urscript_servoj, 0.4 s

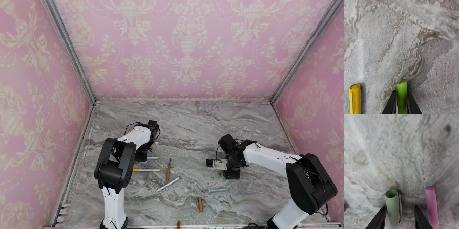R joints 27 99 57 -48 1 -50, 252 -180 13, 1 -1 -100, 97 -23 1, 37. L joints -17 115 77 -57 -22 -107, 340 270 17, 2 40 -92, 100 0 2, 13. Camera -93 111 891, 63 -3 -78, -2 -100 2
servoj([0.4685, 1.7202, 0.9917, -0.8377, 0.0111, -0.8683]) # right
rq_move(153) # right
servoj([-0.2929, 2.0076, 1.3355, -1.0009, -0.3903, -1.8709]) # left
rq_move(218) # left

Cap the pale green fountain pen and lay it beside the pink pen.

servoj([0.4819, 1.7262, 0.9587, -0.7999, 0.0052, -0.8707]) # right
rq_move(152) # right
servoj([-0.2939, 1.9780, 1.3498, -1.0532, -0.3933, -1.8717]) # left
rq_move(167) # left
